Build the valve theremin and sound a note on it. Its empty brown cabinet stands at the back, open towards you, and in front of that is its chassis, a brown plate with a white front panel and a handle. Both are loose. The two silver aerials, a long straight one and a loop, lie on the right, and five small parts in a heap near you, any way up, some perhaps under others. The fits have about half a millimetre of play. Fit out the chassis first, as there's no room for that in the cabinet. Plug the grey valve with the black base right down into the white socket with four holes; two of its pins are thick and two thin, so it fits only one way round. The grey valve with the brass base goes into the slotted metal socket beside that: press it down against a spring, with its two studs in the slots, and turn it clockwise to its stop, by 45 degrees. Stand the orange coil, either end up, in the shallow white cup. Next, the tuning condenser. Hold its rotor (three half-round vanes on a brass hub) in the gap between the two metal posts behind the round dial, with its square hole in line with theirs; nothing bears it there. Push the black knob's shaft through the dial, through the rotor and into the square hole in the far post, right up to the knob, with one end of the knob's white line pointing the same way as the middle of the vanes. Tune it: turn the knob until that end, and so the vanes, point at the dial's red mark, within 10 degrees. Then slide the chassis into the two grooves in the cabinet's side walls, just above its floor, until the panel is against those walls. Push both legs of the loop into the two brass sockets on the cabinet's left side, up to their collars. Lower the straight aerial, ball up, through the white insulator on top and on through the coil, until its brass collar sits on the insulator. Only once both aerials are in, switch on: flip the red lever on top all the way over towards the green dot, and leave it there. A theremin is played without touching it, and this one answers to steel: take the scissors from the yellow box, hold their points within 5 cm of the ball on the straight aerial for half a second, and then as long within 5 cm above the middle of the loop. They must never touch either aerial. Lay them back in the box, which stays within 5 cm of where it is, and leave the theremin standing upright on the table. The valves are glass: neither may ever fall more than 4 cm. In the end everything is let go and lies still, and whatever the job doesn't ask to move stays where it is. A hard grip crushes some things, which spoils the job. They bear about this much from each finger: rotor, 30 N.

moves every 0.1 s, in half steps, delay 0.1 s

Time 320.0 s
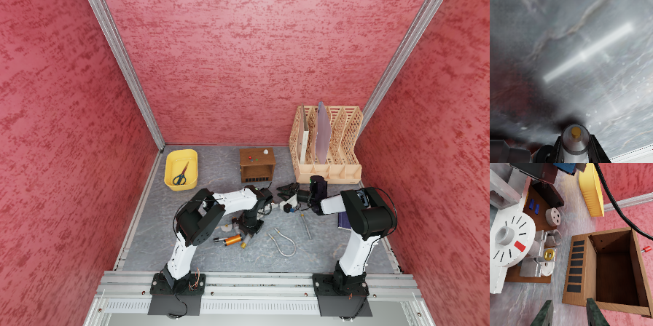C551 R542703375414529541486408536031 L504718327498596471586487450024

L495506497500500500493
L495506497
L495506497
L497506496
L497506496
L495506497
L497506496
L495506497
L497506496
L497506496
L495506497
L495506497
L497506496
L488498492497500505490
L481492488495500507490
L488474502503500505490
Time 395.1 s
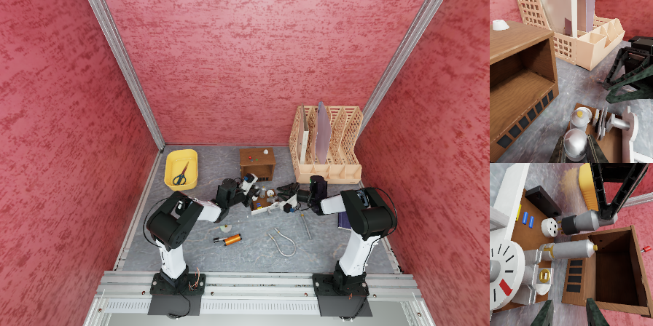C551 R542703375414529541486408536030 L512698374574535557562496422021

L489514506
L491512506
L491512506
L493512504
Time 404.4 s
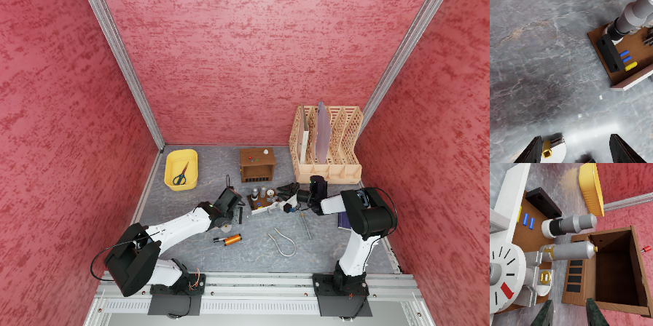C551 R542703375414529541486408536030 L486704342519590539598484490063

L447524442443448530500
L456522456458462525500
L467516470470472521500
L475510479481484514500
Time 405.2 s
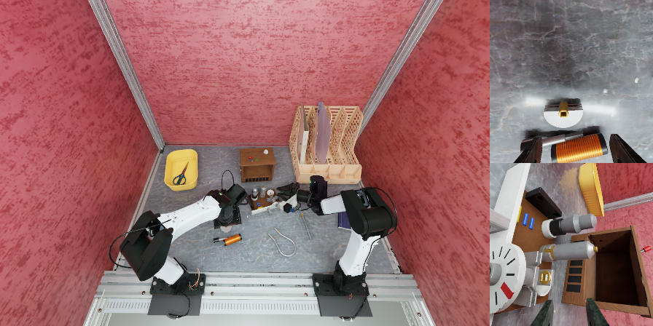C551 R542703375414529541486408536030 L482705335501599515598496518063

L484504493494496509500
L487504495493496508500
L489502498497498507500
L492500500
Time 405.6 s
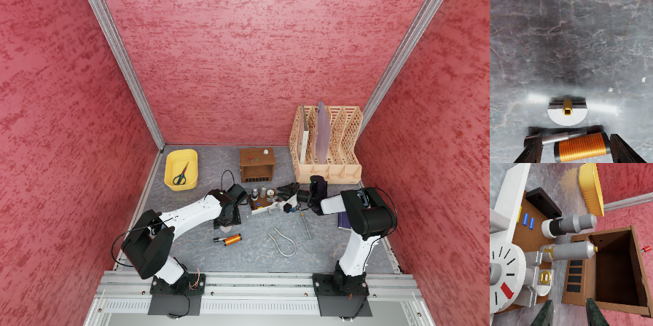C551 R542703375414529541486408536030 L481705334499599512598499520063

L494500499
hold
hold
hold
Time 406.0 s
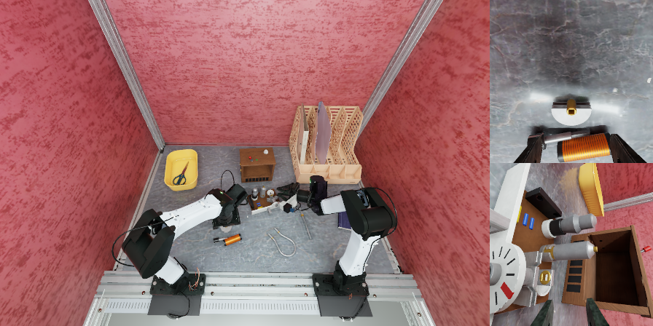C551 R542703375414529541486408536030 L480705334497599512598500521063

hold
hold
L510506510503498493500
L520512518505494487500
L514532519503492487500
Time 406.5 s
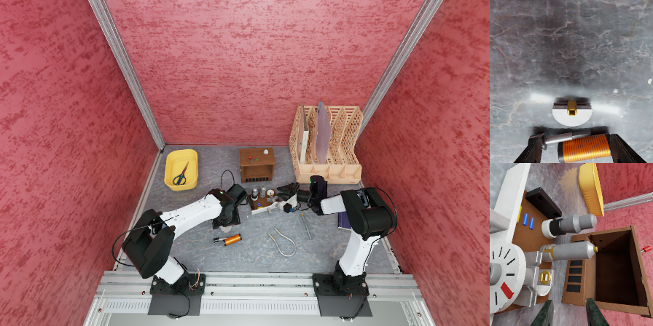C551 R542703375414529541486408536030 L480705334497599513598500521063

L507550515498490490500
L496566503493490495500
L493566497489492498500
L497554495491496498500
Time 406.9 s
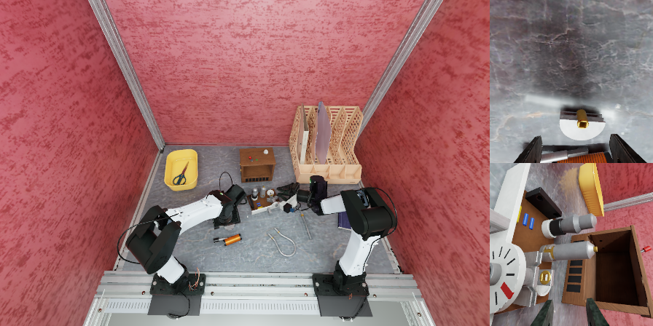C551 R542703375414529541486408536030 L480711336498599513597499526063

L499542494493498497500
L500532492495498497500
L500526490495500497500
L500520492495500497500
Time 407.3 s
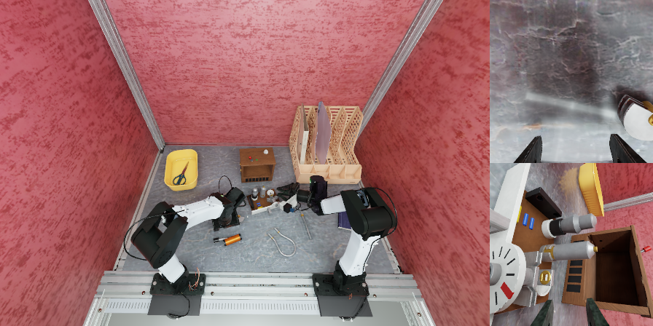C551 R542703375414529541486408536030 L479716336497599511596500527063

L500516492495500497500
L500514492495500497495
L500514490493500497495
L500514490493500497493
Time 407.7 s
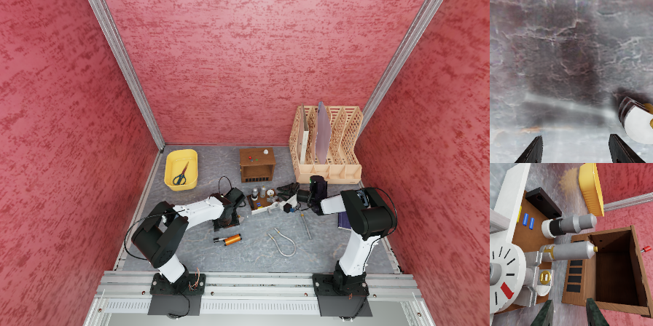C551 R542703375414529541486408536030 L479717337498599511596499527061

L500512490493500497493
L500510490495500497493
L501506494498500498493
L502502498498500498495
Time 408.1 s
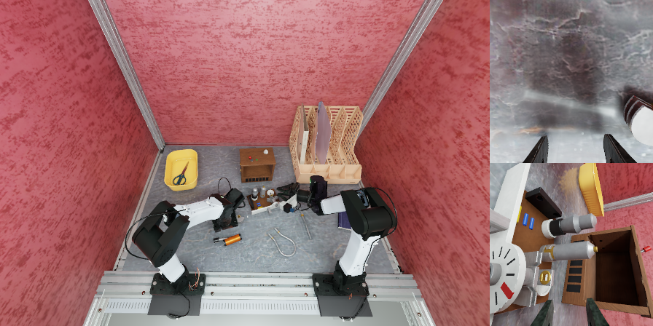C551 R542703375414529541486408536030 L479718335498600509596499528051

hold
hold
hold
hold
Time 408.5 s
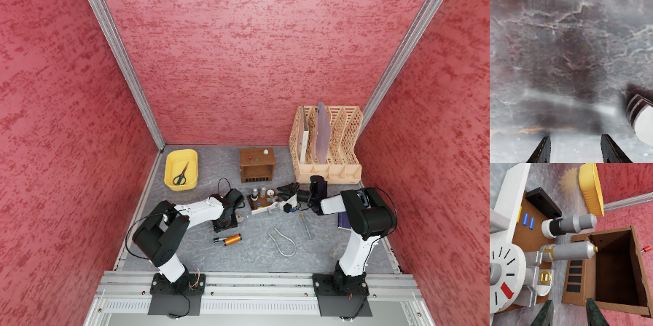C551 R542703375414529541486408536030 L479719335499600508596499528048

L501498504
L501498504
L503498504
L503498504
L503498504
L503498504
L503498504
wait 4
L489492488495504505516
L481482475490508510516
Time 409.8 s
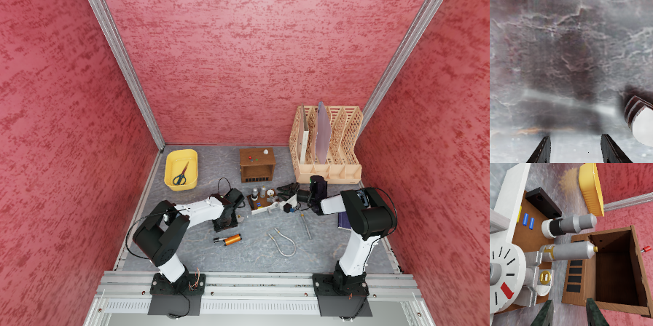C551 R542703375414529541486408536030 L479719335499600508596499528051

L493462485493522508509
L503446495497534505500
L532436518504550501500
L552432534508562498500
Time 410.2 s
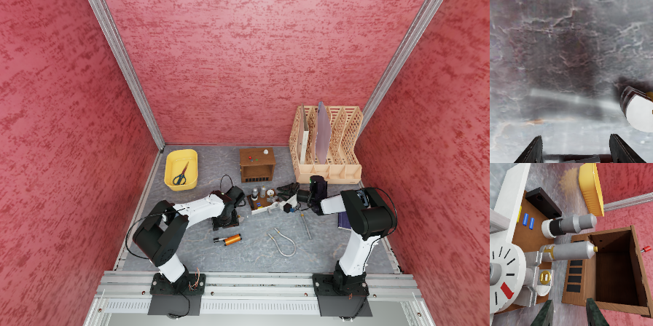C551 R542703375414529541486408536030 L479714336497600506598502519063

L565444539508562498500
L567466539504558501500
L550490522499544504500
L533498511496530503500
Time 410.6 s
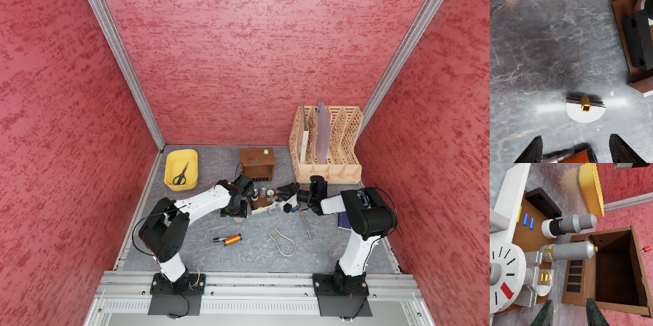C551 R542703375414529541486408536030 L490705345503599513600498492063

L516500499496518503500
L507498492496512501500
L504500491496508501500
L504500489496506501500
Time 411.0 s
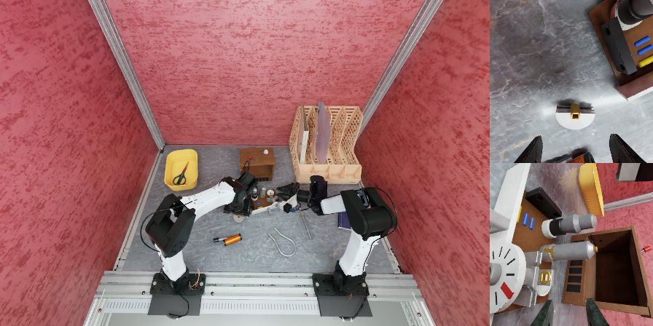C551 R542703375414529541486408536030 L492705347503599512599499483063

L504500491
L504500491
L505500493
L503500495
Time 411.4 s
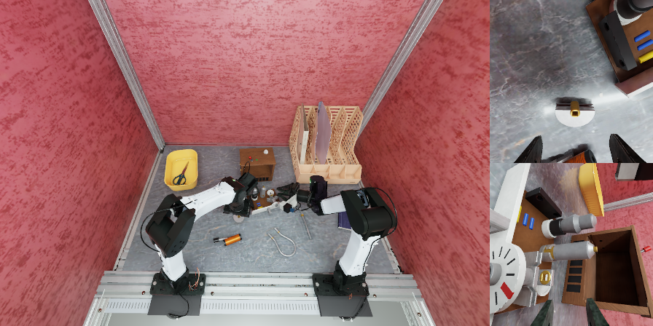C551 R542703375414529541486408536030 L492705347503599511598499482063

hold
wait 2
L508506511505496497500
L514512519509492492500
L512532518507490494500
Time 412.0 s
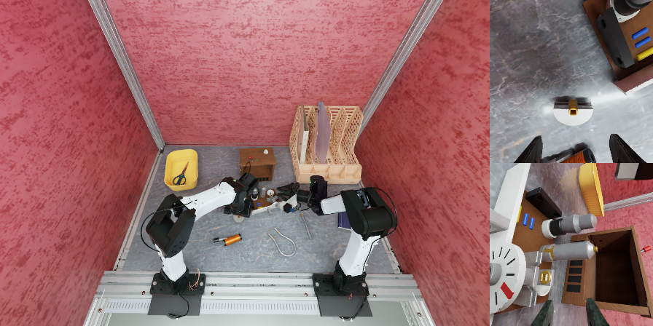C551 R542703375414529541486408536030 L493705346503599511598499481063

L505550515503488495500
L495564505498490500500
L489568498496490503500
L489554498496492503500
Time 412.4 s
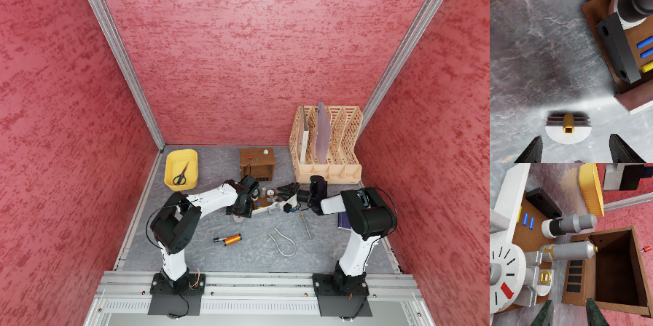C551 R542703375414529541486408536030 L494712348504599511599498483063

L490542500498494500500
L490530500500494500500
L489526498
L489520498
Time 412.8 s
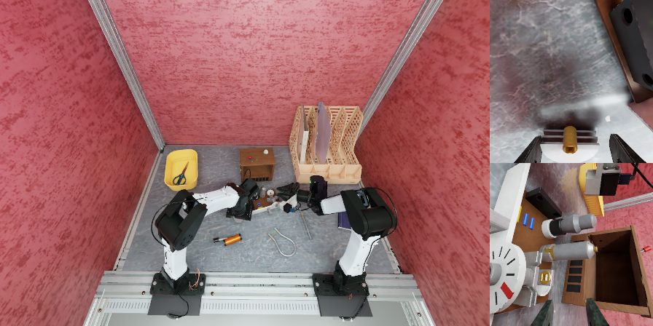C551 R542703375414529541486408536030 L494717347503599510599499484063

L489516498
L489512498498494502495
L489512496498494502495
L489512496498494502493
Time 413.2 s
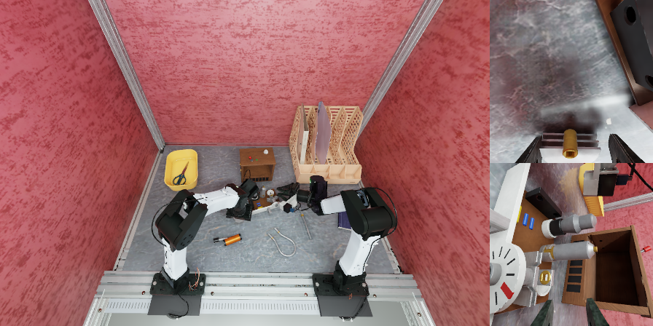C551 R542703375414529541486408536030 L494718347503599511599499484060

L489510496498494502493
L489510498498496502493
L492508500498496502494
L494504501
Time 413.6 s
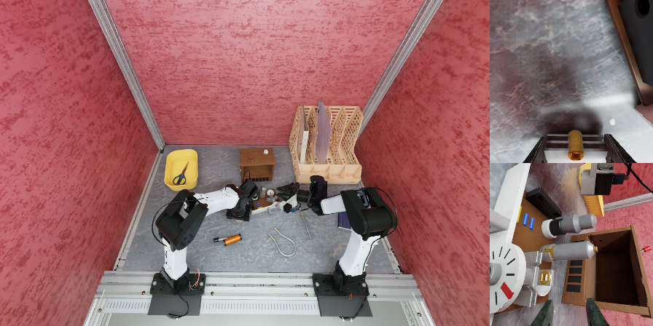C551 R542703375414529541486408536030 L493718347503599510599499485052

L494504501
L494504501
L494504501500500502507
L496504499
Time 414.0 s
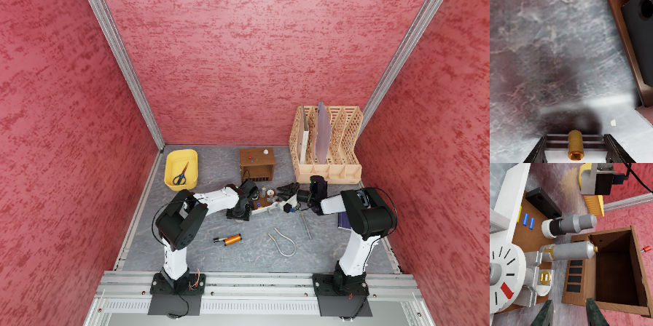C551 R542703375414529541486408536030 L493718347503599510599499486052

L496504499
L496504499
L496504499
L495504497
L496504499
L496504499
L496504499
L496504499
L496504499
L496504499
L496504499
R506514489488504490507 L489500486495502505500
R512526477476506483507 L481496475489502508500
R502508461476508472500 L487476468484502501500
R489480449480508465500 L494456462478504494500
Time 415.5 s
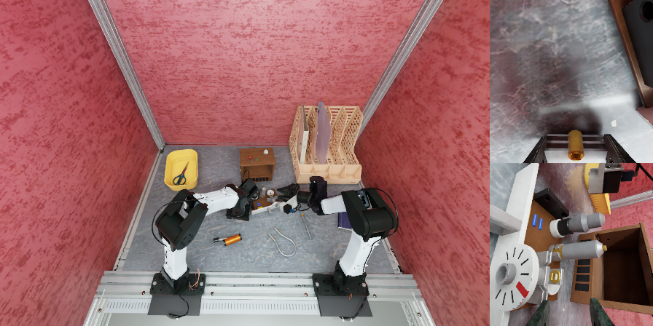C551 R543706373416535540483411542037 L493718347503599510599499487052

R464456426489502459500 L482438453465496481500
R453450410490498453500 L478420452458488466500
R446454399492496451500 L471412477449466453500
R446456399493498448500 L467412499441450445500
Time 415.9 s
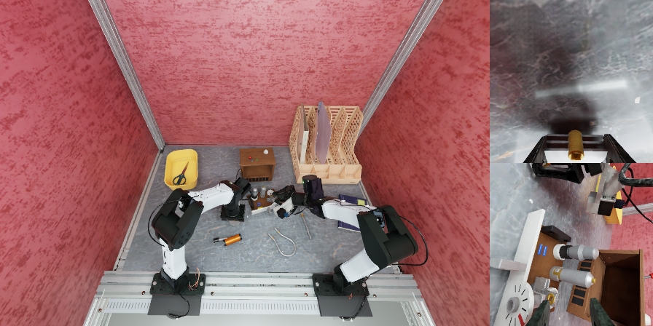C551 R533695361421549537467416543037 L486716342506599492600493495052

R434440408503494456500 L483424546441438443500
R423426416509492465500 L501438584441432443500
R427438434512492477500 L533450581450438447500
R433454444509492486500 L554446562457442452500
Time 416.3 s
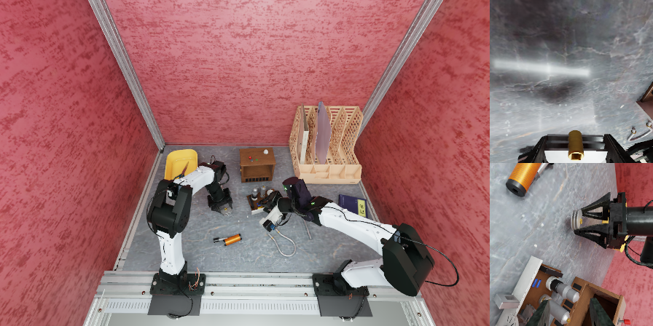C551 R517683344427561530449421534037 L478710354534591475591475534052

R468494464503498487500 L581424495465456460500
R490516480500502488500 L606406451470468463500
R504518497498506492500 L612400418477482470500
R504514501499506494500 L610394401484490473500
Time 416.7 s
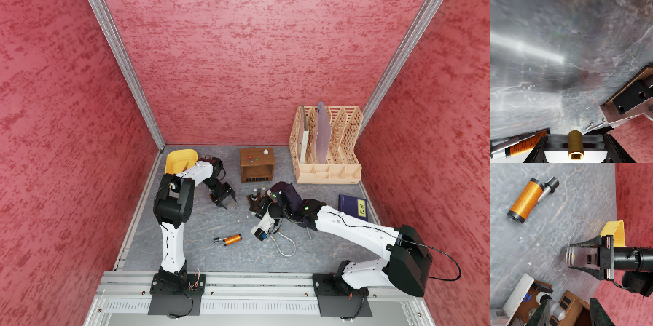C551 R510680337428563528443423528037 L486708355552580470577473558052

R504512501499504496500 L586400425495496477500
R502512502 L562416446499498478500
R502512502 L539438473500498482500
R502512502 L526450486501496485500
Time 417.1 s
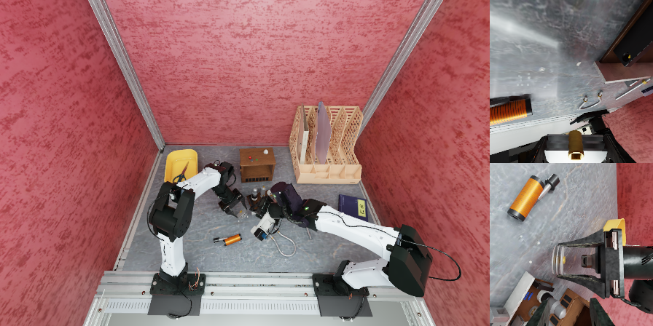C551 R510680337429564529443423529037 L496700343556576466575471559052

R502510500 L521454494501498485500
R502510500 L520452496503498485500
R502506498 L519452494503500485500
R502504500 L521452494503500487500
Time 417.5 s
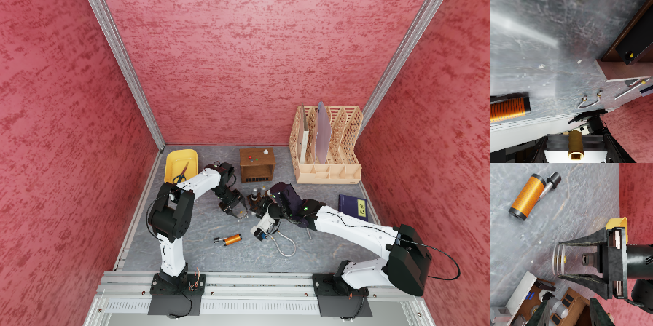C551 R510681338430565530442424530037 L497700343557575466574472561052

L517458494503500487500
L513468495502502491500
L507482496
L504494499
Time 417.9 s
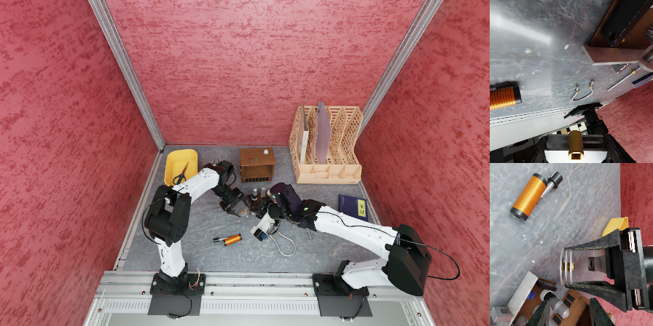C551 R510682338430565530442424530037 L499695342561573468572467561052

hold
hold
hold
hold
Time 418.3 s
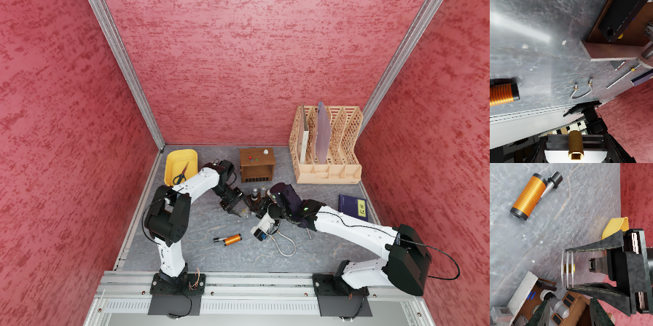C551 R510682338430565530442424530037 L499694342561572468572466561052

hold
L500504500
hold
L498504500
L498504502
L498504502
R491496506501500504500 L498504502
R482492512504500507500 L498504500
R473504516504500509500 L498504500
R465510520504500509500 L498504500
R465522518502500508500 L498504500
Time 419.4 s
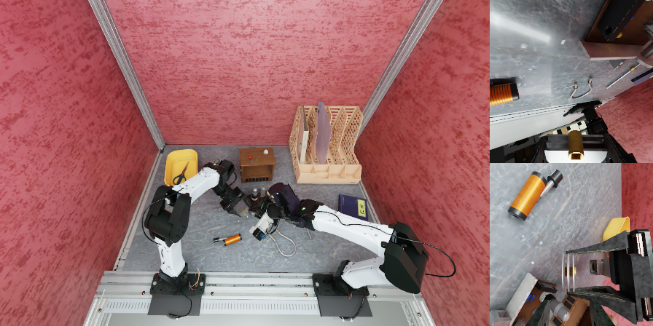C551 R509684339430565530442424530037 L499694342561572468572466560052

R466530511501500504500 L498504500
R469524508 L498504500
R473518506501500504500
R481508508
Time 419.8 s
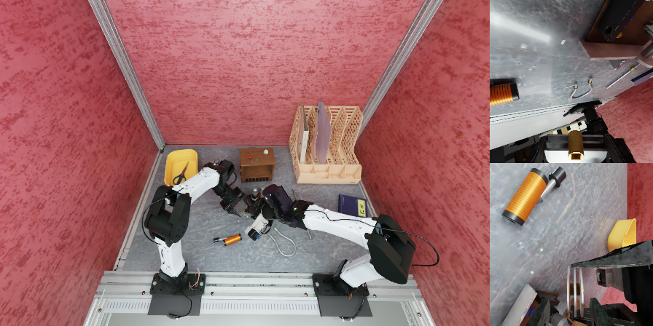C551 R505690340430566528442425531037 L499694342561572468572466560052

R485502507
R487494507
R491492504
R493494504502500502495
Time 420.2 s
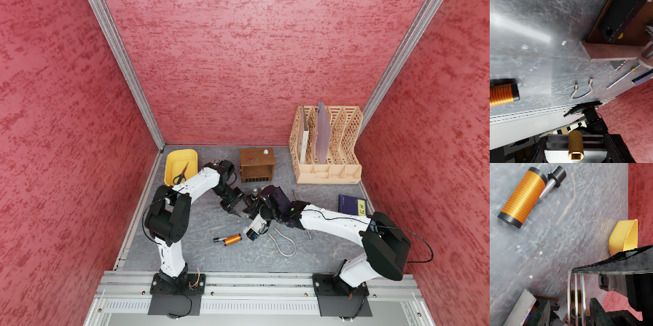C551 R504692340430566528442425532037 L499694342561572467572466560052

R493494504502500502495
R493494504502500502493
R493492504502500502493
R493490504503500504493
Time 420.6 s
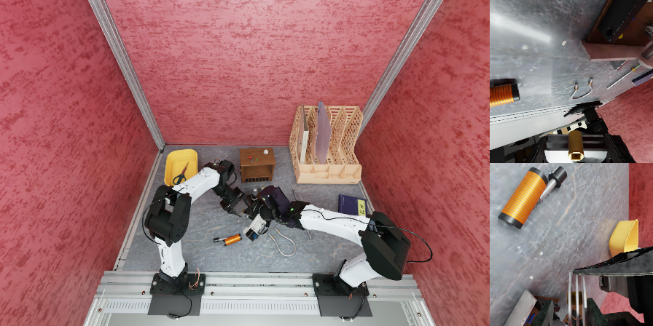C551 R504692340430566528442425532029 L499694342561572467572466560052

R495492503502500502493
R496494503500500502493
R498494502500500502493
R500498502500500500493
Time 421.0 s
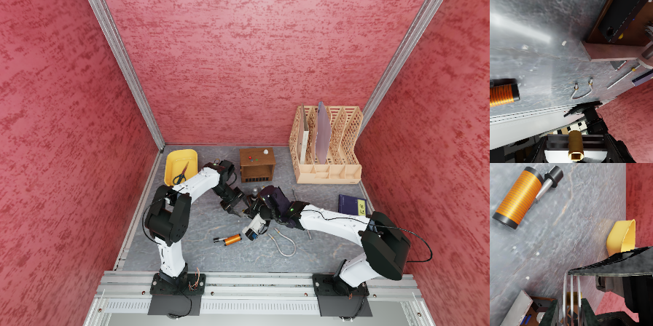C551 R503691341429565529443424531019 L499694342561572467572466560052

R500500500500500500494
hold
hold
hold
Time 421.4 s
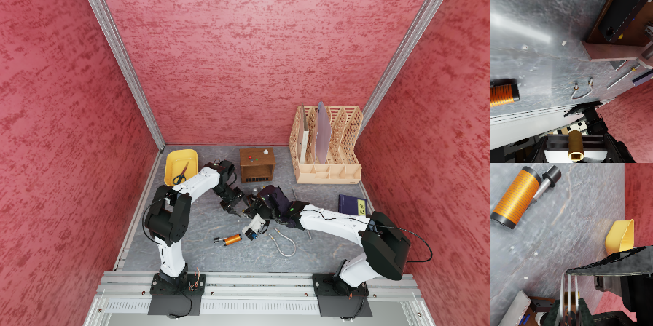C551 R503691341429564529443423530015 L499694342561572467572466560052

R502500500500500498507
hold
hold
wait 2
L500500500500500500516
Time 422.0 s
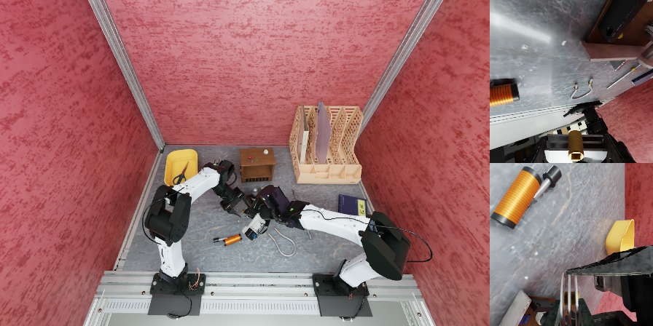C551 R503691341429564529443424531015 L499694342561572467572466560052

L500500500500500500516
L500500500500500500510
R496496503
R496494503
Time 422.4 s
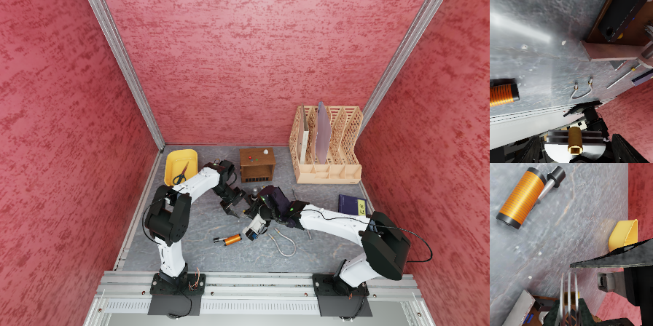C551 R503692340430566528442425532015 L499694342561572467572466560067

R496494503
R496494503 L483492485495506505500
R496496503 L466484472491512508500
R496496503 L442472498507516513500
R496496503 L427460534525518513500
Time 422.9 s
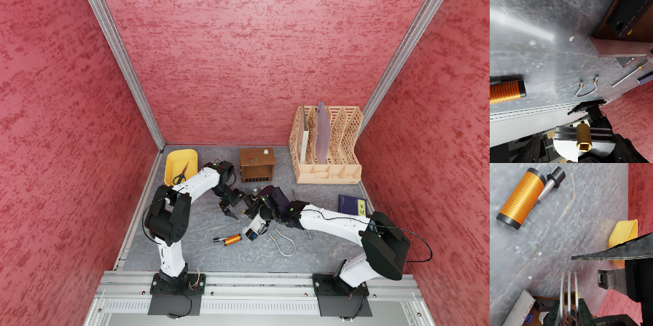C551 R503691340430565528442425531015 L497693340559573464575468558067

R531514471474502491500 L410460558552526522500
R562528436443504479500 L401464564573534528500
R590506440423514481500 L401468543589546535500
R603472454412522488500 L400460531600554538500
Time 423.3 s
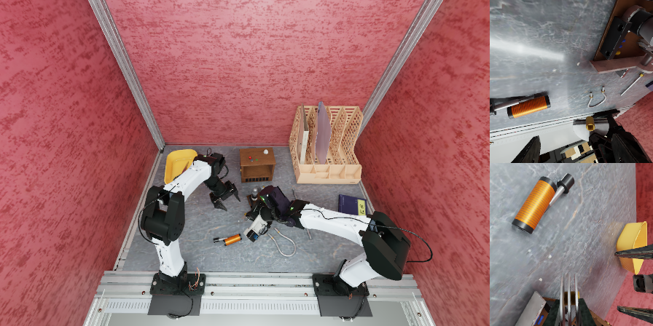C551 R506694338434572521439432540015 L485690348548585476584464542067

R607458504411536494500 L402460520607558541500
R606464537409544496500 L403464522609560543500
R595498554409544494500 L406468520607560543500
R583532554409538493500 L410464521607560541500
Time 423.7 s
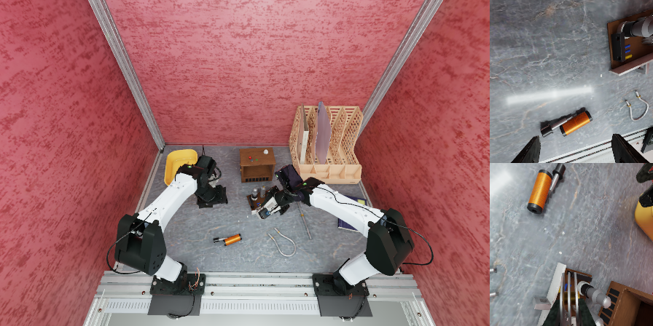C551 R522686350438578511450451572015 L471687346530595508595470500067

R565546539415530493500 L417470511593548536500
R552538534426526497500 L419476503582536530500
R539528531439522502500 L435482503562522522500
R531524532448518505500 L452486506546512515500
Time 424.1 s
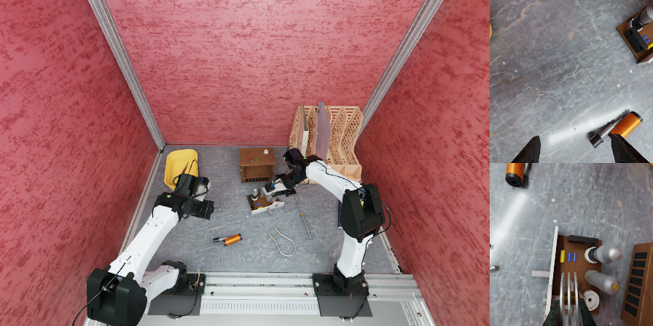C551 R532693367443582497464478591015 L457687341521590539595491470067

R521522522458514505500 L475480517533506510500
R513520516466510505500 L490480522524504505500
R506508491473506506500 L497476525521502502500
R501500477477504507500 L499476523518500500500
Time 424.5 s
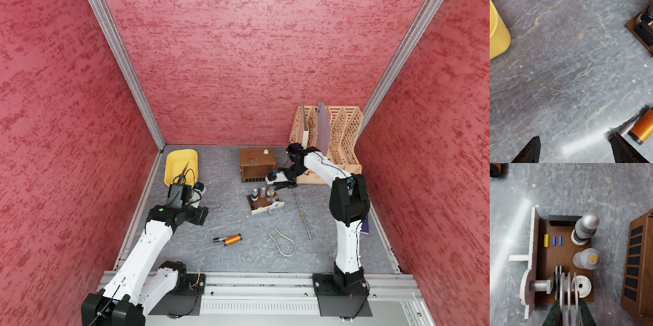C551 R536698378443582493471488595015 L452688340518587547594498466067

R499496467479502506500 L498478521516500499500
R498496470481502506500 L498478519516500499500
R498496470481502506500 L497480517514500499500
R498496472481502506500 L500486510508500500500
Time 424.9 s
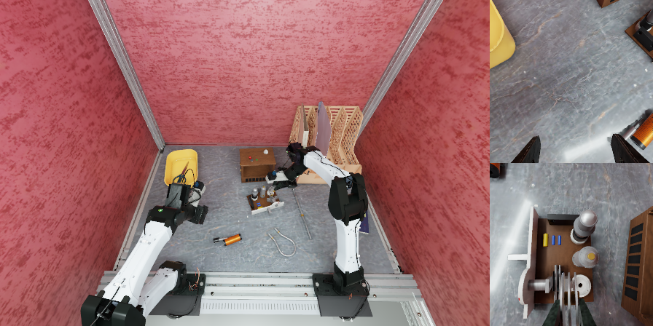C551 R536698378442581491472490595015 L452686341519584550594500465067

R499496476483502506500 L499494506
R500498482487502505500
R502502489492502502500
R501504496
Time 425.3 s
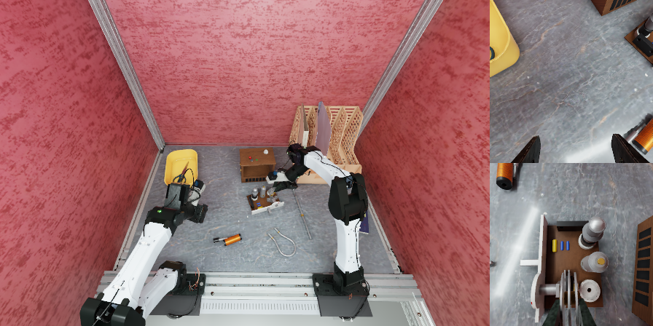C551 R536697375440579486472496596015 L452685342519583553594501465067

R502504498
R500504500
R500504500
R502504500
hold
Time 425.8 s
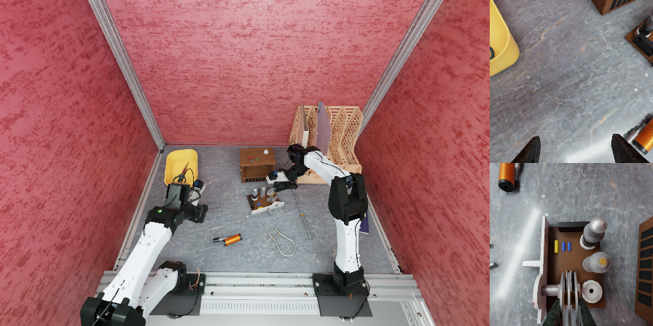C551 R536698375440579486473497596015 L452686342519583553594501465067

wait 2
L514504487506530509495
L527512474512562518495
L534536446514588528493
L536562419515602532493
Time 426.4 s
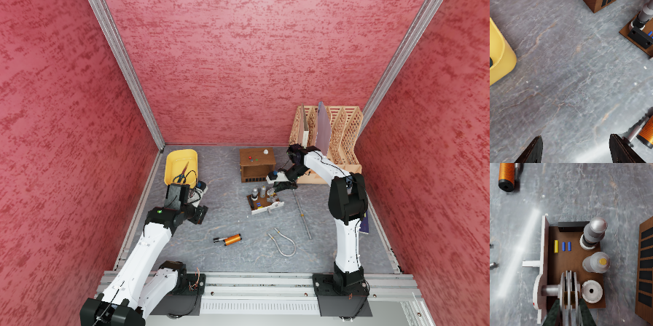C551 R536698374440579485473497596015 L453686341521582552588508452062

L535580403513608532493
L536586397511608532493
L539582402508598527493
L538578406503588522493
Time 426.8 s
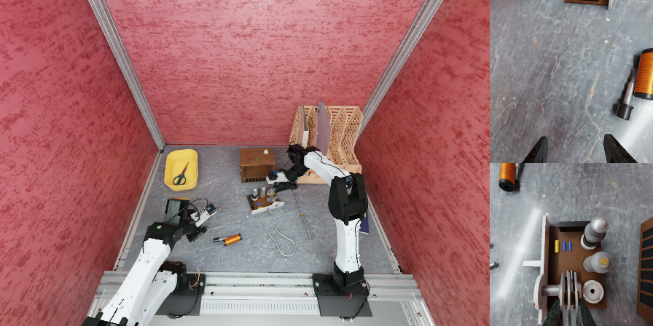C551 R536698374440579485473497596015 L456696330531584545553524419052

L535562423499568515493
L526548439498550509493
L518530459496530503493
L512520471494518499493
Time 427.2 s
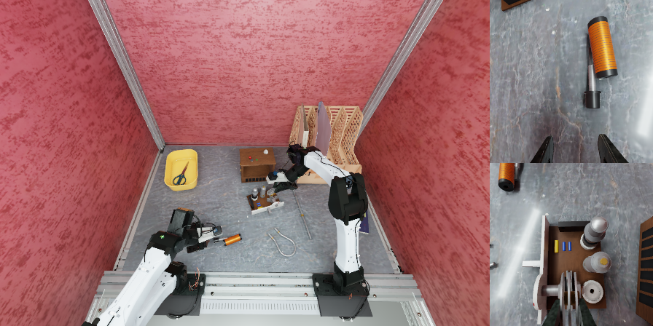C551 R536698374440579485473497596015 L460704322536586537523531408042

L510514478493510497495
L510512478493508495500
L510512478491506496500
L510512478491506496500
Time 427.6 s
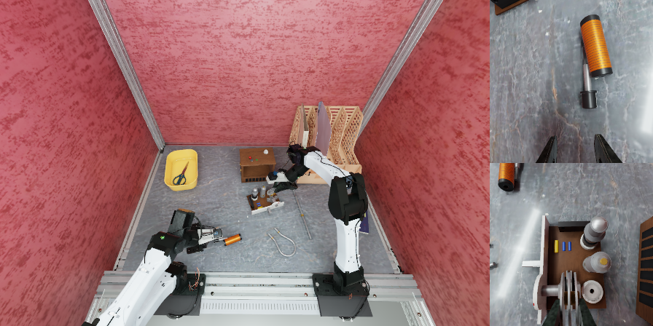C551 R536698374440579485473497596015 L460704322537586537519532407036

L508512480493504497500
L505510487493502497500
L503504493
hold
